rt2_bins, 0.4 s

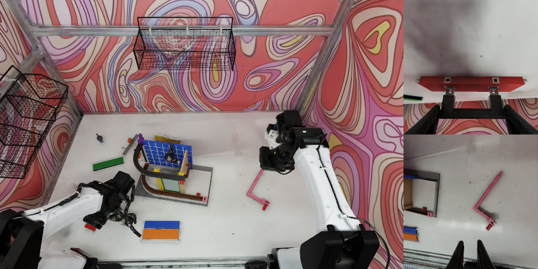R 280 -275 220, 28 18 -94, -1 -98 -19, 13. L 204 316 48, 21 53 -82, -93 36 -1, 75. Camera -120 -59 872, 64 -1 -77, -1 -100 0

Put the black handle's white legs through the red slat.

0 128 128 128 128 128 128 214 129 128 126 129 128 128 154
